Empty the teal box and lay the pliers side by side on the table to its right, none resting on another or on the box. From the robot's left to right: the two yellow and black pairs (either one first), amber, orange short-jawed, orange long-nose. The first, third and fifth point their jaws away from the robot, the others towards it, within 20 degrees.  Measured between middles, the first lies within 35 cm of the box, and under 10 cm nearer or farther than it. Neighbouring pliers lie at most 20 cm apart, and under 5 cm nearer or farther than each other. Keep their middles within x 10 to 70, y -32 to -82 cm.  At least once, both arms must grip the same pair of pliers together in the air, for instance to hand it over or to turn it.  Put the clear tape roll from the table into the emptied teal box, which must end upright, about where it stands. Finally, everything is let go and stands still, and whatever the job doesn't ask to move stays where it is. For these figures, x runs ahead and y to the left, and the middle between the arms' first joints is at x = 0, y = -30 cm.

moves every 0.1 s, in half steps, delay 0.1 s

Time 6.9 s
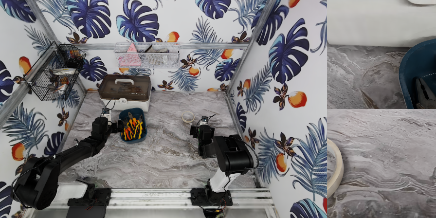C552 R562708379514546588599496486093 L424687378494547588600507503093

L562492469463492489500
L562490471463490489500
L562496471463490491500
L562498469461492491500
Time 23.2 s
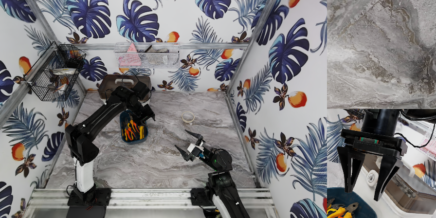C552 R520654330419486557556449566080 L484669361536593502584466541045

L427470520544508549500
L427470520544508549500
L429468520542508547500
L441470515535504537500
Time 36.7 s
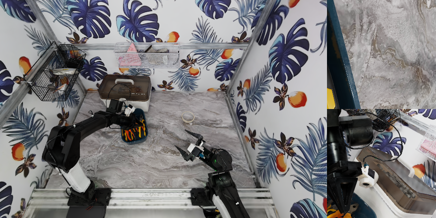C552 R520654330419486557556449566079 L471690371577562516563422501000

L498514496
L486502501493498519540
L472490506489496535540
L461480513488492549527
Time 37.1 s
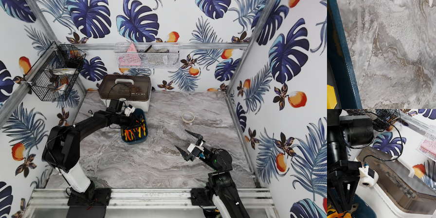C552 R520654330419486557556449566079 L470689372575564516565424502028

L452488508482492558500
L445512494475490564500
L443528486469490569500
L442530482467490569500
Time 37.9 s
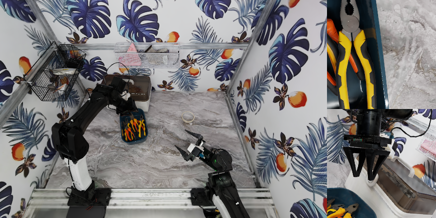C552 R520654330419486557556449566079 L459674380537591517591461511042

L470538474478498532500
L480538479482498523500
L489536483485500519500
L493534488487500515500
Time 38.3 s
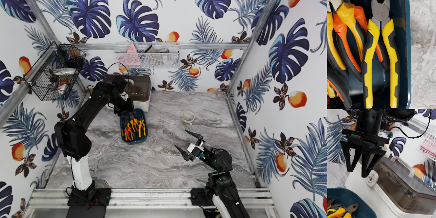C552 R520654330419486557556449566079 L456674378528595513594470514042

L495534490489500513500
L497532492491500511500
L497528492493500509500
L498520494494500506500
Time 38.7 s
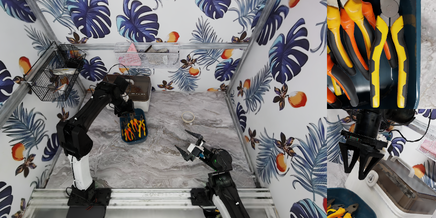C552 R520654330419486557556449566079 L455676378524597510596475515042

L496512496496498504500
L498510496
L500508496
L500504496
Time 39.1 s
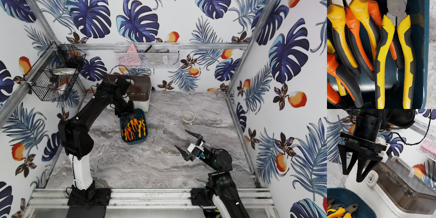C552 R520654330419486557556449566079 L455678377522597508596477515042

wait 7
L502496502
hold
hold
hold
hold
hold
hold
L508516495500502502484
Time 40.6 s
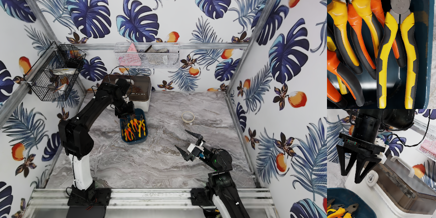C552 R520654330419486557556449566079 L455679377521597507596478516042

L517534491502504504484
L523554482500504506492
L523554482503504508500
L521548490507502508500
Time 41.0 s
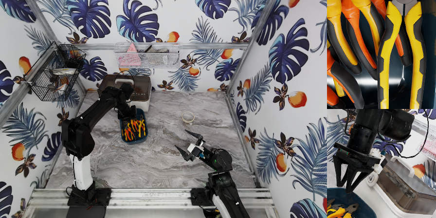C552 R520654330419486557556449566079 L458687373519598503597481514027

L520548498508502505500
L516552503506500506500
L513556507506500504500
L511558509506500504500
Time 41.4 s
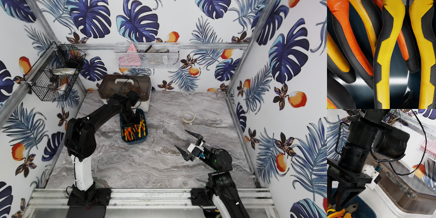C552 R520654330419486557556449566079 L461696371515599503598484512027

L507562510
L505548510
L503546510
L503542508
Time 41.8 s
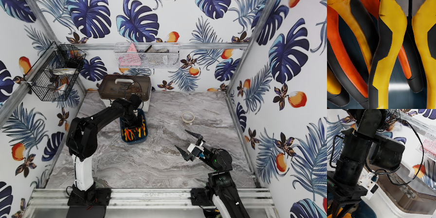C552 R520654330419486557556449566079 L463702371515599505598485511027

L500538504
L500536504
L500534502
L498532500
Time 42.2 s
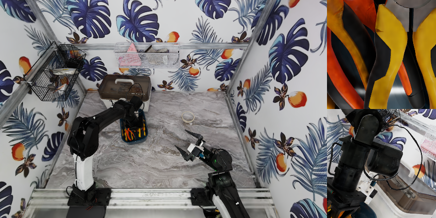C552 R520654330419486557556449566079 L464706373515599506598484511027

L498534498
L498536498
L496532498
L498526500
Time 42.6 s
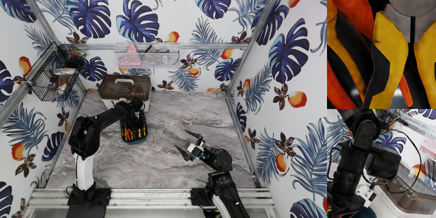C552 R520654330419486557556449566079 L464709373516599506598484511027

L498518502
L498516502
L498512502
L498508502
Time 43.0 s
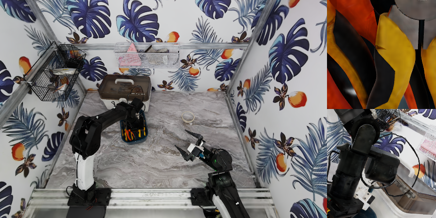C552 R520654330419486557556449566079 L464711373515599506598484511027

L498508502
L498508502
L498506502
L498504502
L500500504
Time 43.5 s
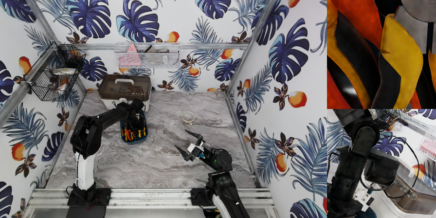C552 R520654330419486557556449566079 L464712373514599505598486511027

hold
hold
hold
hold
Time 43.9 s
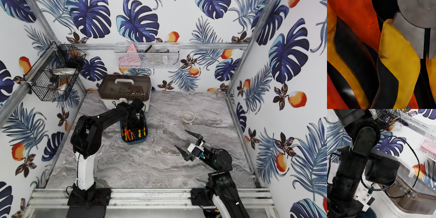C552 R520654330419486557556449566079 L464712373514599505598486511027

hold
L500500498500500500473
L500500498500500500473
L500500498500500500487
L500500498500500500487
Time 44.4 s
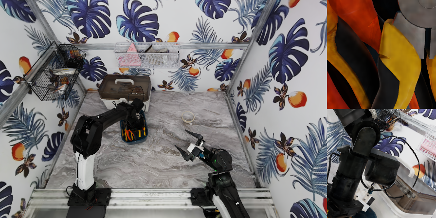C552 R520654330419486557556449566079 L464712373514599505598486511014

L500500498500500500487
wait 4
L498496500
L498492500
L496486498
L496482498
L496478500
L496472502
L496472502
L496472502
L496474504
L498474504
L499476508
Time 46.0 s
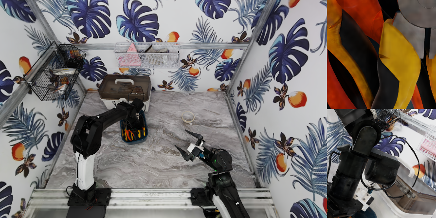C552 R520654330419486557556449566079 L464711372513599504598487512014

L501478510506500496490
L503480510506500496490
L505482510506500496490
L505482510506500496490
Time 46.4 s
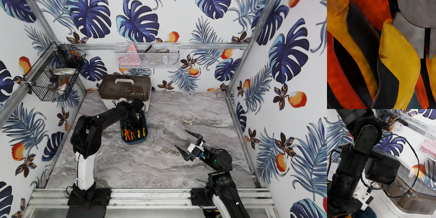C552 R520654330419486557556449566079 L463711372512599502599488512014

L505486508506500496490
L502490506
L502498504
L500504504
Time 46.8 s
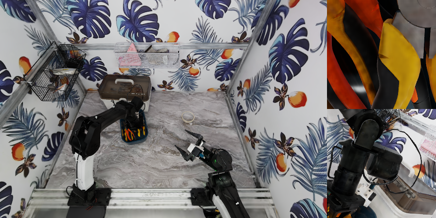C552 R520654330419486557556449566079 L463708372513599505598486511014

L500506502
L500506502
L500506500
L498506498
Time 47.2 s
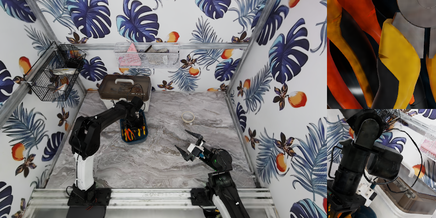C552 R520654330419486557556449566079 L464708373514599506598486511014

L498506498
L498506498
L498506496
L498506496
L500506496
L498506496
L498506496
L500506496
L500504498
hold
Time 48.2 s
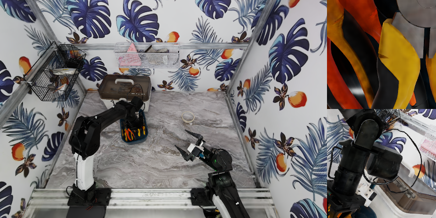C552 R520654330419486557556449566079 L463708373514599506598486511014

hold
R492498497516496495483 L500474498
R482496495531494490483 L502446496
R473496492545492486491 L505420486499502492490
R469500488551490484500 L508402479501504486490
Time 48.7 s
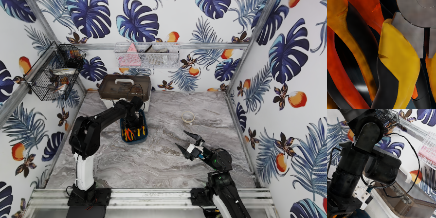C552 R519653330418483555554444563063 L463706372513599504598486512014

R471492486559490483500 L511400459500508476490
R473482482565492483500 L514400447500510470490
R472480478567490485500 L517408436501514464490
R472482476567490485500 L518422424497514462490
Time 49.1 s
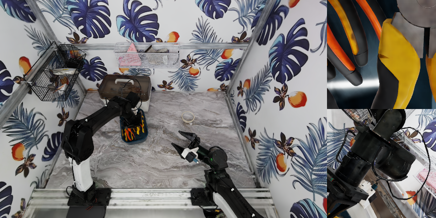C552 R515654331415480548547429553063 L464695369522598505597478509014

R472484476567490485500 L522432422495516460490
R472484474567490485500 L526434426497516458490
R472482472567490485500 L527430428497516456490
R472480474569490485500 L529426430498518454490
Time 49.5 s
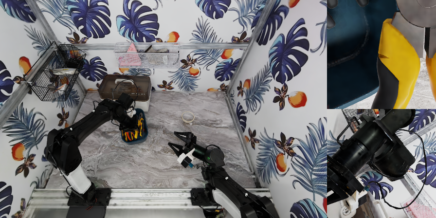C552 R510653329410476536537413532063 L466684356539592501592460504014

R472478476569488485500 L533424431500518452490
R472476478569488485500 L533424429500518450490
R476478480557490488500 L535424429500518450490
R483484481547492490500 L535422431500518450490
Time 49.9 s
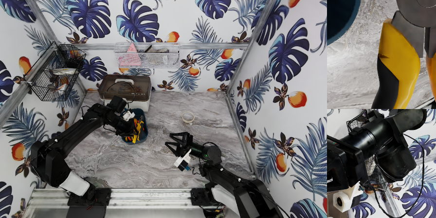C552 R505652328406475525528404509063 L467675345556583497583444499014

R487488485534494493500 L535420431500520448490
R489496491524496494500 L535420431500520448490
R491498493516496497500 L535418429500520448490
R494498494510498497500 L535418433500520448490
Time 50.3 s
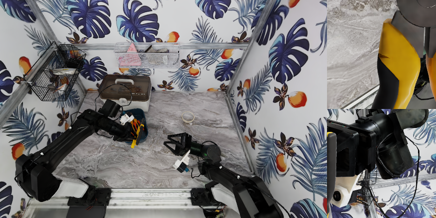C552 R504650326405474519525403495063 L469668336568573493572431496014

R494498496506498498500 L532432447501516458490
R496498496 L531438456499516460490
R496498498 L529444460499514464490
L529446458499516466490
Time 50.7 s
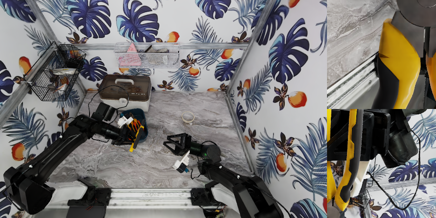C552 R503650326405474517525403491063 L471660328580560490559420492014

L527446460500516468490
L523450466500514470490
L522456472500512474490
L520460472500512476490
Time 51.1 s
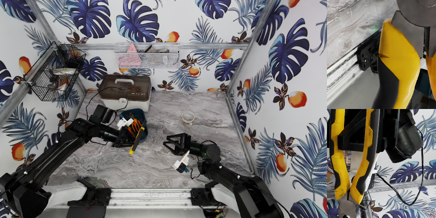C552 R503650326405475517524403491063 L472656324584553488552415492014

L520460474500512476490
L520460474502514476490
L518462477502514478490
L518462475502514478490
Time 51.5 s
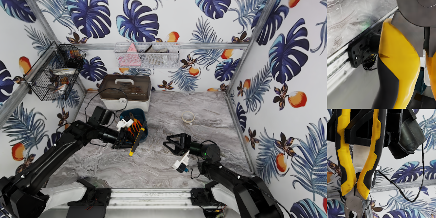C552 R503650326405475517524403491063 L473654322586549487548413492014

L518464479502512480490
L517468481503512482490
L515470485503510484490
L515472487501510484490
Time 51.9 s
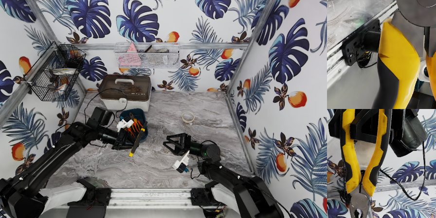C552 R503650326405475517524403491063 L474653320587547486546412491014

L513472487501510484490
L513472487503510484490
L511476489503510486490
L509482491503508490490
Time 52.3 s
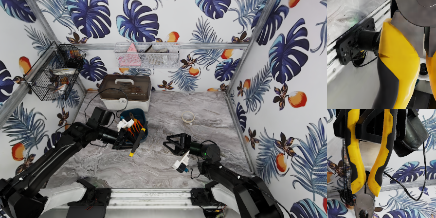C552 R503650326405475517524403491063 L475651320589544485543410490014

L506490496502504494490
L502496498
hold
hold
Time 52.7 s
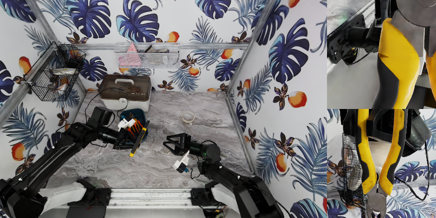C552 R503650326405475517524403491063 L476649319590540483539409488014

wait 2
R475496512498502502500
R452492522494502504500
R433488535492506507500
R431490547490512507500
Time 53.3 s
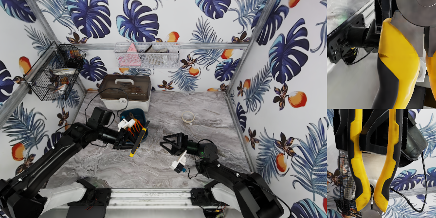C552 R499648324404474513525404491063 L476649319590540483539409488014

R435492547492516505500
R443490543494516504500
R455496538496514502500
R465500535496514500500
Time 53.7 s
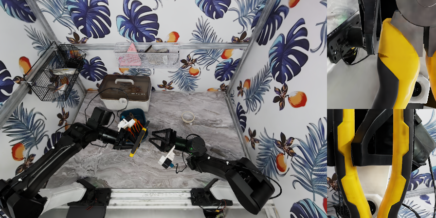C552 R486646329405471514528404495063 L476649318590540483539409488014

R470502528496512498500
R474500524498510498500
R481506519498508498500
R485510519498508498500
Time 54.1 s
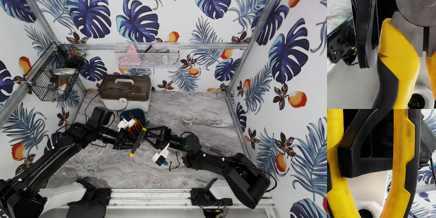C552 R481644331406470516529404495063 L476649318590540483539409488014

R485510517496506496500
R483506515498506498500
R483502513500504498500
R483504509502502498500
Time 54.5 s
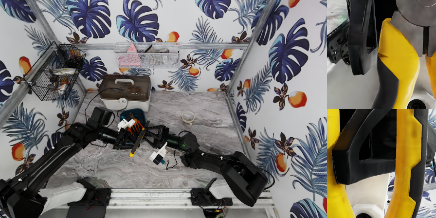C552 R479643332406470517529404495063 L476649319590540483539409488014

R489506509
R493508509
R497510508
R497510508
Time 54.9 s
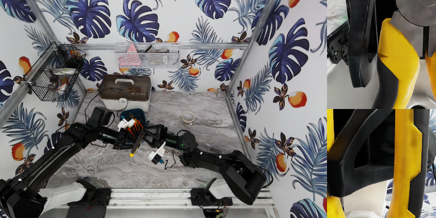C552 R478643332406470516529405494063 L476649319590541483539409488014

R497508508
R498506506
hold
hold
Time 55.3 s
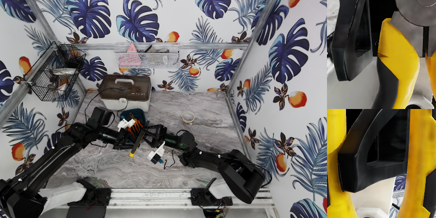C552 R477644333406471517528404494063 L475649319590541483539409488014

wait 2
R496498500
R490498501
R490500501
R494500500
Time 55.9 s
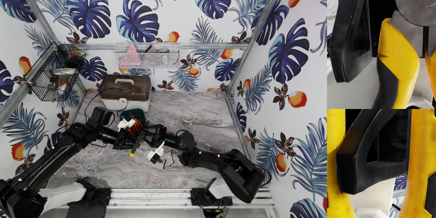C552 R476644333406471517528404494063 L475649319590541483539409488014

hold
hold
R500500500500500502460
R500500500500500500460
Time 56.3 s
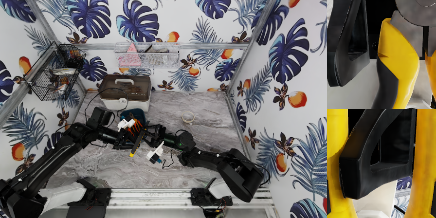C552 R476644333406471517528404494063 L475649319590541483539409488014

R500498500500500502460
R500498500500500502463
R500498500500500502463
R500498500500500502463
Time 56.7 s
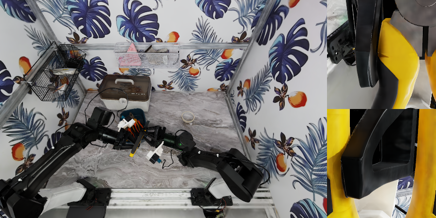C552 R476644333406471517528404494038 L475649319590541483539409488014

hold
hold
hold
hold
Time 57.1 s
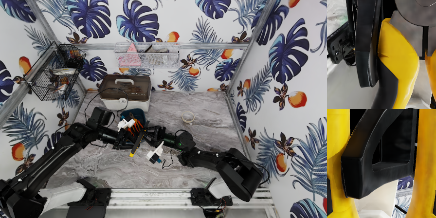C552 R476644333406471517528404494038 L475650319590541483539409488014

L500498500498502500514
L500498500498502500513
L502498500498502500511
R506490498
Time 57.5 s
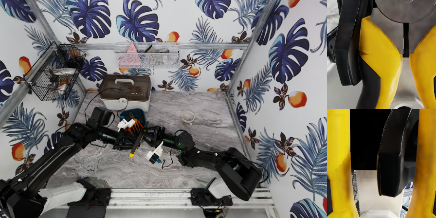C552 R475645333406472517527404495038 L475649318590540482539409488026

R506488498
R506488498
R532502498496506502490 L481494508
R558516496488510505490 L461488513500498504500
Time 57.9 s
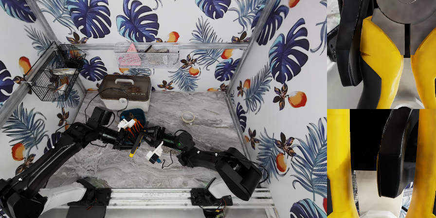C552 R475645333406472518528404495038 L475649318590541482539409488026

R568524495486512503490 L453486512
R556524504476518506490 L447498514499492514500
R543512513471524512490 L445518516496488524500
R536512519465530513490 L454536526493480535500
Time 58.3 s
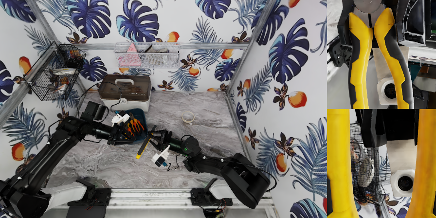C552 R484651333407475528527404503038 L469645323590542487540409486026

R530522522459532513490 L461552535493474545500
R528526526455534512490 L469564539494470551500
R528528530453536512490 L471566546494464553500
R531528532453538512490 L472568550496460552500
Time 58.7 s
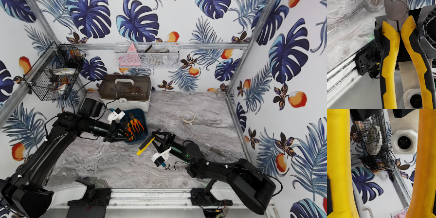C552 R488656335414479546532407517038 L465648328583555496555417490026

R532530530455538512490 L474566552498460552500
R532534530453538512490 L472562558500458552500
R532534530453538512490 L471560562500458554500
R532534528453538512490 L469558565502456554521
